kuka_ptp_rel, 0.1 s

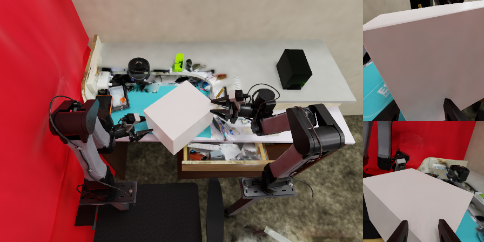R joints 8 90 24 64 -72 -11, 274 -106 168, 18 98 0, 98 -18 12, 38. L joints 1 107 14 70 71 31, 262 160 62, 31 -94 -15, -95 -29 -14, 54. Camera -191 45 861, 50 -3 -86, -4 -100 1

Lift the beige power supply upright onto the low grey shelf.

R: PTP_REL {A1 0.00, A2 0.10, A3 -0.04, A4 0.13, A5 0.00, A6 0.00}
R: GRIP(37.0)
L: PTP_REL {A1 -0.04, A2 0.04, A3 0.03, A4 0.05, A5 -0.03, A6 -0.05}
L: GRIP(52.4)
